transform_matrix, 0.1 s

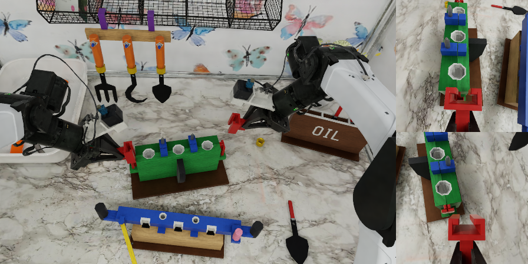R 428 -165 159, 9 60 -80, 100 -4 8, 11. L 357 130 134, 10 -74 -66, -99 -16 3, 12. Camera 1 -4 698, 59 -7 -80, -3 -100 6
right matrix: -0.018 0.996 0.085 0.428 0.799 -0.037 0.600 -0.165 0.601 0.079 -0.795 0.159; gripper: 0.011
left matrix: 0.127 -0.987 0.102 0.357 -0.651 -0.161 -0.742 0.130 0.748 0.028 -0.663 0.134; gripper: 0.012

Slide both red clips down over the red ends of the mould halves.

right matrix: -0.040 0.999 -0.026 0.416 0.822 0.048 0.567 -0.163 0.568 0.001 -0.823 0.150; gripper: 0.000
left matrix: 0.120 -0.984 0.132 0.364 -0.655 -0.178 -0.734 0.129 0.746 0.002 -0.666 0.136; gripper: 0.000
